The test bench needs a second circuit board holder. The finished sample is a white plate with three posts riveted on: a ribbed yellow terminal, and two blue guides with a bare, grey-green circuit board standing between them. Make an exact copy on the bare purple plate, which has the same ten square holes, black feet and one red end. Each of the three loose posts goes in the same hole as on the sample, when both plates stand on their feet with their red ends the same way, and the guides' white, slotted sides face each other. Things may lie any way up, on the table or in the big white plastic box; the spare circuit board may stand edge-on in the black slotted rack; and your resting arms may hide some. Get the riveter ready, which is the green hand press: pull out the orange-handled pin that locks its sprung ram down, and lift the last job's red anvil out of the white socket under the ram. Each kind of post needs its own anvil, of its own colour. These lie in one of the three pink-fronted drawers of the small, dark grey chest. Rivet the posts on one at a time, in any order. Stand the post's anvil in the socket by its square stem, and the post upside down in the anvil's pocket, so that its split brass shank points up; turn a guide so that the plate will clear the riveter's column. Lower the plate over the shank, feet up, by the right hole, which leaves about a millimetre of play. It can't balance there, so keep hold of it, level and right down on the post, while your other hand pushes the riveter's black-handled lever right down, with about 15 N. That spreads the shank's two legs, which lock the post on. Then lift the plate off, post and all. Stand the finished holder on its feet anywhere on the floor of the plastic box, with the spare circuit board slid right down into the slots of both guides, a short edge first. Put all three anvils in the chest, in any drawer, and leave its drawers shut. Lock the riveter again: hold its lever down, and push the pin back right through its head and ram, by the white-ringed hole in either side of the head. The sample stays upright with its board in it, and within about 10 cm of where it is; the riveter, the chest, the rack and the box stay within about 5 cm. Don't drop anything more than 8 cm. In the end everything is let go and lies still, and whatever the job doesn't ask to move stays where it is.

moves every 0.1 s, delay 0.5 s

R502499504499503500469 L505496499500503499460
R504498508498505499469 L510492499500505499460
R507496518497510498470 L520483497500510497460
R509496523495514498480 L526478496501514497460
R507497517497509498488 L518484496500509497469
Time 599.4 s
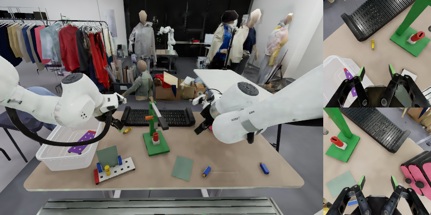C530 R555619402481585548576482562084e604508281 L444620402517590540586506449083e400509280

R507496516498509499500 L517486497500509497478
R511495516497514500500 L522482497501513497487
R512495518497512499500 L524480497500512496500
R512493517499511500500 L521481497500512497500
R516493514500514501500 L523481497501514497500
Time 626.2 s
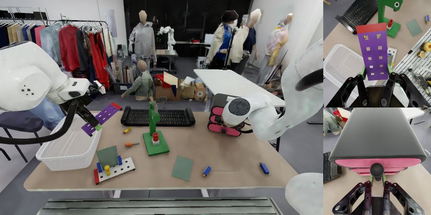C530 R599626423529571565591500460031e594510299 L436595374527592529573499432070e383521242

hold
hold
hold
hold
R501499500500500500522
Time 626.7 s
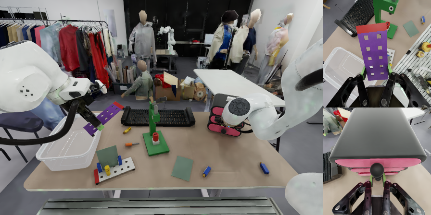C530 R599626423529571565592500460031e594510299 L438594373529591530571500430070e382521241

R501499500500500500522
R500500500500500500522
R501503497500500500515
R501504496499500500507
hold
hold
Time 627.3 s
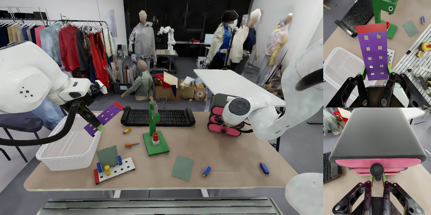C530 R599625424528570565592500460037e594510299 L438594373529591530572500430070e381522240

hold
hold
hold
hold
hold
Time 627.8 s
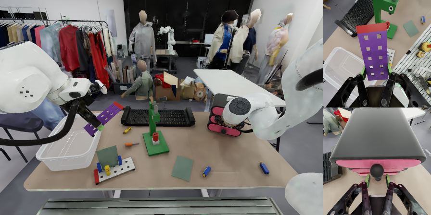C530 R599626424528571565592500460053e593510298 L438594373529591530572500430070e382522240

R499496497
R497492494
R494488487499500500500
R492488483498500501500
R494499484493500504500
R495511488490500506500
R499525495488500505500
R501528501490500504500
R502526507495500501500
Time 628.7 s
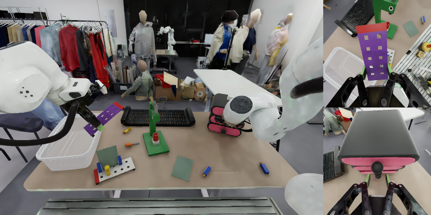C530 R597622419528571564592500460053e589510294 L438594373529591530572500430070e382522240

R503521510
R503514510
R502512508
R501510507
R502509507
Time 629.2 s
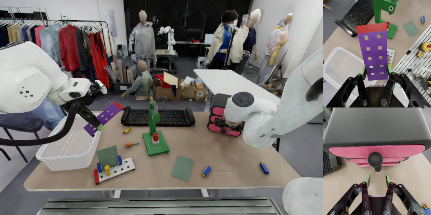C530 R596632416522582552592501460053e596510296 L438594373529591530572500430070e382522240

R502508506
R501507505
R500504503
R500505503
R501506503
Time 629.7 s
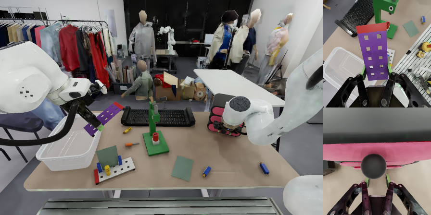C530 R598638421523582553592500460053e606511306 L438594373529591530572500430070e382522240

R501507504
R500504503
R499501502
hold
hold
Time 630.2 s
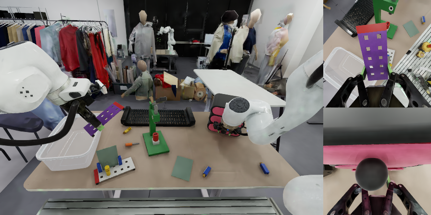C530 R599640422523582553592500460053e610512309 L438594373529591530572500430070e382522240

R500501500500501499460
R500501500500501499460
R499501500500500500460
R500501500500500500460
R500501500500500500468
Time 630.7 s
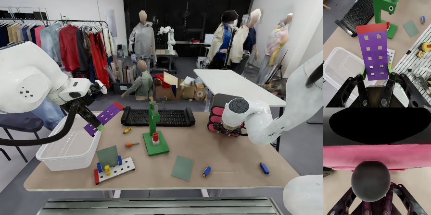C530 R599641423522582553592501460053e612513310 L438594373529591530572500430070e382522240

R500501500500500500469
R500501500500500500469
R500501500500500500469
hold
hold
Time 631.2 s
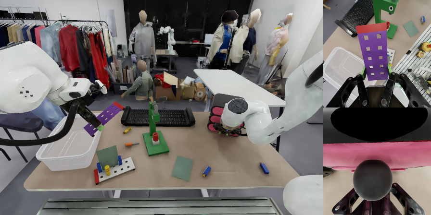C530 R598641423523582553592500460031e612513311 L438594373529591530572500430070e382522240

hold
hold
R498501495
R496501491
R492501480498500501490
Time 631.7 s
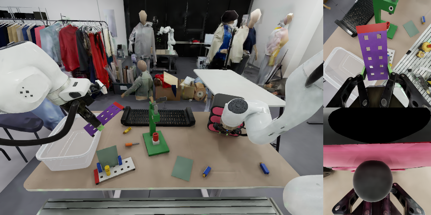C530 R599641423523581553592500460031e610513309 L438594373529591530572500430070e382522240

R488501473
R486501467495500502490
R485501466494500502490
R484501465492500503490
R484501464492500503490
R485500466492499504490
R487500470493499503490
R491500479495500502490
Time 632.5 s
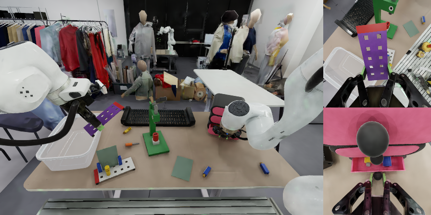C530 R593641411521585549591500460031e602510301 L438594373529591530572500430070e382522240

R493499484496500502490
R495499487497500502490
R495499487
R496498490499500501490
R497498492498500501490
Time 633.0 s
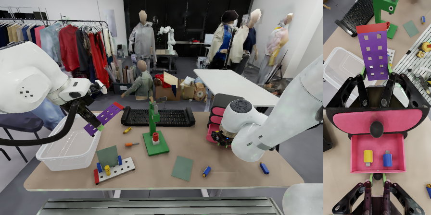C530 R587641396517591538592500460031e593509288 L438594373529591530572500430070e382522240

R498498495
R498498494
R498498493499500501490
R497498492
R499498496
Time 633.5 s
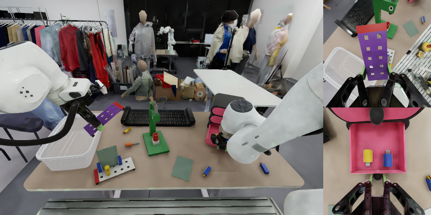C530 R584641390515593533592500460031e593509283 L438594373529591530572500430070e382522240

R500499498
hold
hold
hold
R501498500
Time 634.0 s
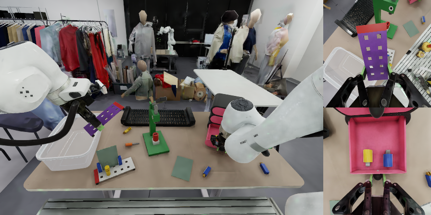C530 R583641388514594531592500460031e594509281 L438594373529591530572500430070e382522240

R501498500
hold
hold
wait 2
R500500500499500500520
R500500500499500500520
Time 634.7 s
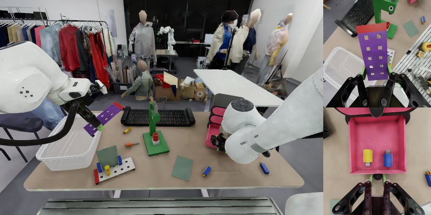C530 R583641387514594532592500460031e594509280 L438594373529591530572500430070e382522240

R500500500499500500520
R498499502500499500513
R498499502500500500505
hold
hold
hold
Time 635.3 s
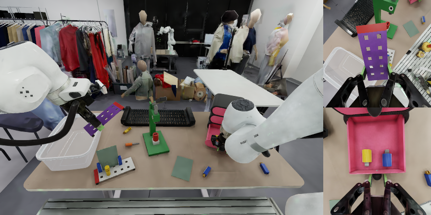C530 R584641387514594531591500460045e594509280 L438594373529591530572500430070e382522240

hold
hold
hold
hold
hold
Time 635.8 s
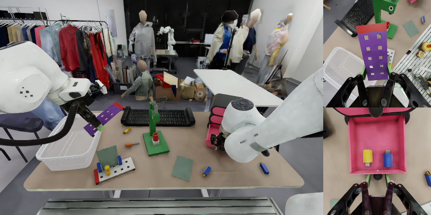C530 R583641387514594531591500460050e594509278 L438594373529591530572500430070e382522240

R499496498
R499491497
R496481494501498500500
R494474493501497501500
R487475496500493504500
R483479501500490506500
R479484508500486508500
R476486510500484508500
R473487512500483509500
R474488513501483509500
R474489512502483509500
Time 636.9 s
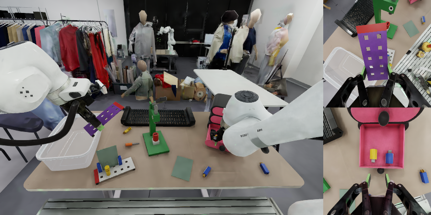C530 R578630387507594533595504469050e598509270 L438594373529591530572500430070e382522240

R472490510503483508500
R469492509505483507500
R468494509506484507500
R469496508507484506500
R469495509508484506500
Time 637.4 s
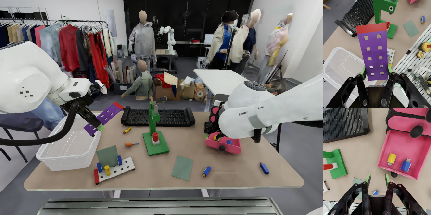C530 R565623393484593534598518499050e606508275 L438594373529591530572500430070e382522240

R469496508508485507500
R469499506509485507500
R469502505511486506500
R471502504511488506500
R482502502507493504500
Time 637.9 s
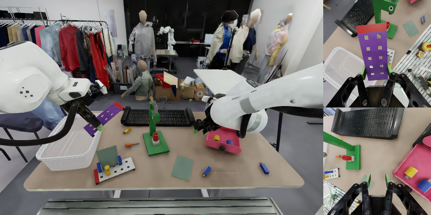C530 R548619397464586536591525532050e610508284 L438594373529591530572500430070e382522240

R486502503506493504500
R489502501505494502500
R481503501507493504500
R486503501506494502500
R483504501508494505500
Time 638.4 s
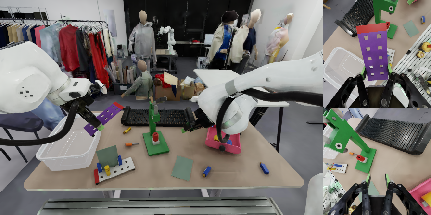C530 R534619399447575539579526556050e610509294 L438594373529591530572500430070e382522240

R489503501506495503500
R482505500508494505500
R478507498512492506500
R476510497515493508500
R480512497516494508500
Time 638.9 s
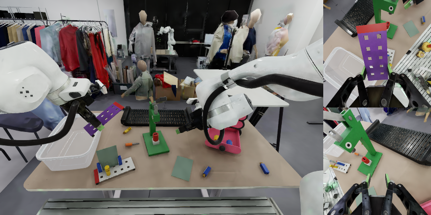C530 R526620400439568540570523568050e605509298 L438594373529591530572500430070e382522240

R479510496516493508500
R480511496515493508500
R481511496514493508500
R483509498511495506500
R486508500508497504500
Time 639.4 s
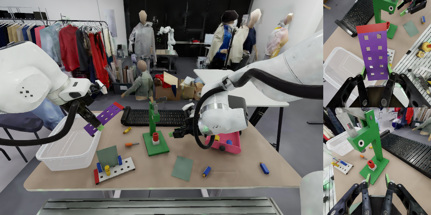C530 R515623398426551544557513581050e596510300 L438594373529591530572500430070e382522240

R484506505504499502500
R484506508
R489504507
R491502505
R494502505
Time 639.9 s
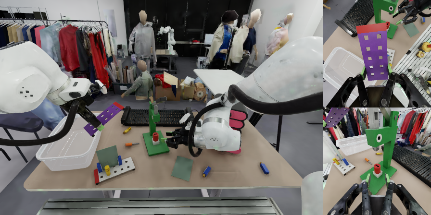C530 R505628397416532544547500588050e584513303 L438594373529591530572500430070e382522240

R492504505
R492504504
R494501504
R497500503e491503497
R497502503e489504496
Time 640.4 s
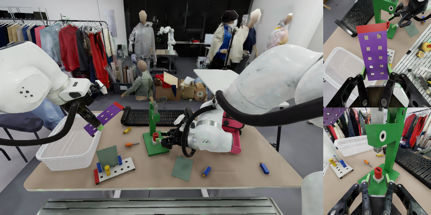C530 R499630400416531544547500588050e576516304 L438594373529591530572500430070e382522240

R495502502
R495501503
R499499503
hold
hold
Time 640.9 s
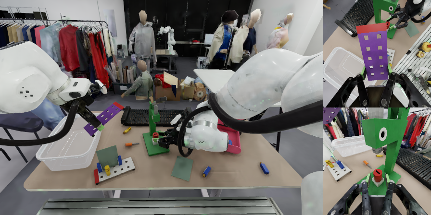C530 R496632401416531544547500589050e572518305 L438594373529591530572500430070e382522240

hold
R501500500500501500460
R501500500500500500460
R500500500500500500460
R500500500500500500462
R500500500500500500470
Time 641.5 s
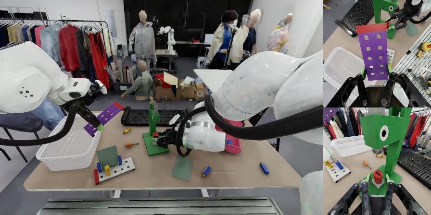C530 R495632402416531544547500588050e570519304 L438594373529591530572500430070e382522240

R500500500500500500471
R500500500500500500471
hold
hold
hold
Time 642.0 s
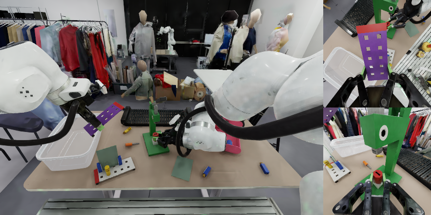C530 R495632402416531545547500588030e570519304 L438594373529591530572500430070e382522240

hold
R500496500
R500493500
R500485499
R501479499
R508480496
R515485492
R523492488
R528495486501499499490
R531497491502496494490
R532496496503494491490
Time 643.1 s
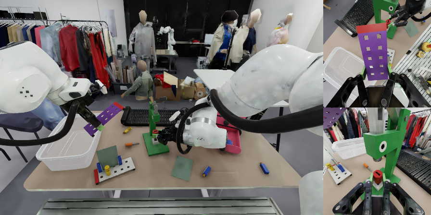C530 R496625402416531545547500588030e577516303 L438594373529591530572500430070e382522240

R531493504504491488490
R531495504504490486490
R531496506504490485490
R530494507505490485490
R530496506505490485490
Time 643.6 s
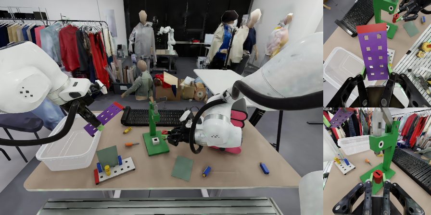C530 R510623398417537542543494590030e592511301 L438594373529591530572500430070e382522240

R529497506505490485490
R528498506505490485490
R527499506505489485490
R528498506506489486490
R528498506506490486490
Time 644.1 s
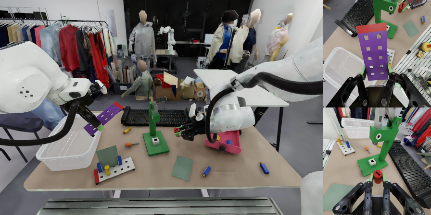C530 R527622401423556532521476595030e604510300 L438594373529591530572500430070e382522240

R527499506506490486490
R525500506505489486490
R525501507504489486490
R525501508504489485490
R524502507505488485490
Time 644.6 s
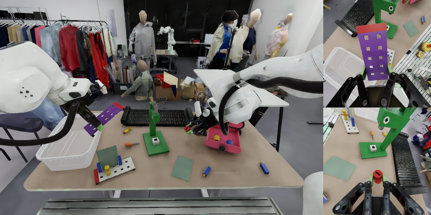C530 R542622404435572525495463593030e610509299 L438594373529591530572500430070e382522240

R524502507505488486490
R525501508504489486490
R525501508504489485490
R522502508504489485490
R522503508504489485490
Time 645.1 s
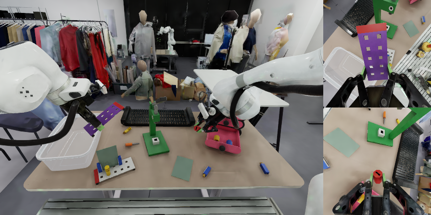C530 R555623408452585520465460585030e611509298 L438594373529591530572500430070e382522240

R523503508504489485490
R521502508504490485490
R520503507504490485490
R520503508504490484490
R520503508504490484490
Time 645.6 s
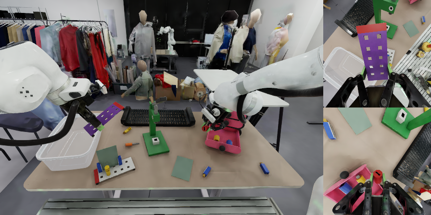C530 R567625411472594519438467571030e609509298 L438594373529591530572500430070e382522240

R520502509504489484490
R520503508504490485490
R520505508504491486490
R514512507504493490490
R509516505503495493490
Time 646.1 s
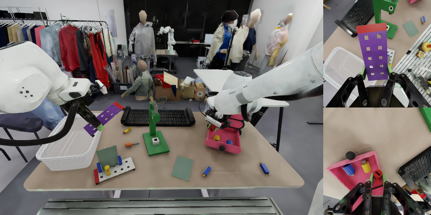C530 R578628415495598522418484555030e606510300 L438594373529591530572500430070e382522240

R504513503501497496490
R501509502
R500507502
R500509502
R500509502
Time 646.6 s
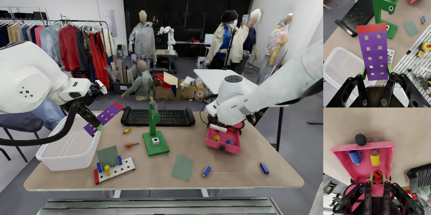C530 R586633417512595527409500541030e603510303 L438594373529591530572500430070e382522240

R500506502
R500504501
R500505501
R500506501
R500505502
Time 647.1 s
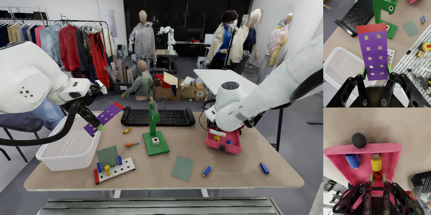C530 R587638418514595527409501540030e598511306 L438594373529591530572500430070e382522240

R500502502
hold
hold
hold
hold
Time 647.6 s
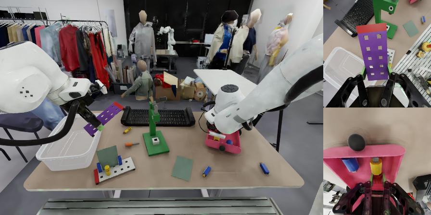C530 R587641418513595528409501540030e597512308 L438594373529591530572500430070e382522240

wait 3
R499502500501500500514
R499502500501500500514
R499502500500499500514
R499500500500499500508
R500498501
hold
hold
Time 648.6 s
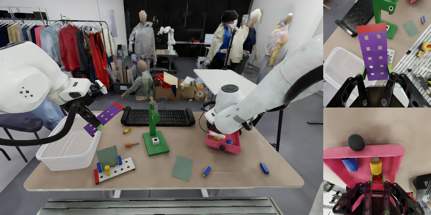C530 R587641418513595528409501541035e596512308 L438594373529591530572500430070e382522240

hold
hold
hold
hold
R499496499
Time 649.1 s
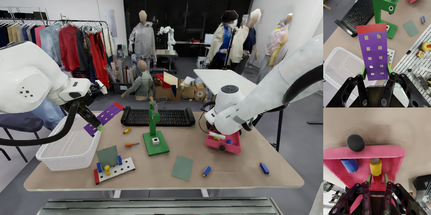C530 R587641418513595528408501540043e596512308 L438594373529591530572500430070e382522240

R499491497
R498481494
R497475491
R498475486496500503500
R499479482493500505500
R498489484493499506500
R496496488494499505500
